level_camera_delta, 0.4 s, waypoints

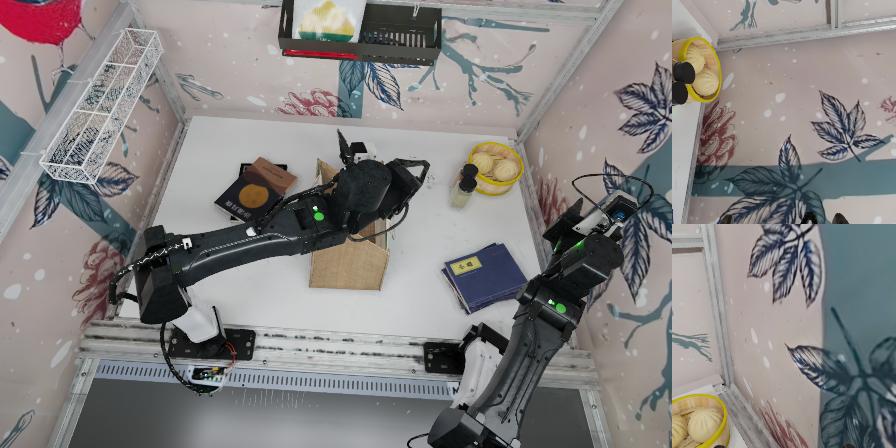R 506 558 351, 60 3 80, 80 0 -60, 50. L 169 531 413, 73 20 65, 24 -97 3, 43. Camera 889, 2 87 49, 100 -3 0

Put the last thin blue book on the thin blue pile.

R500500500500500500501 L486498502499500500501
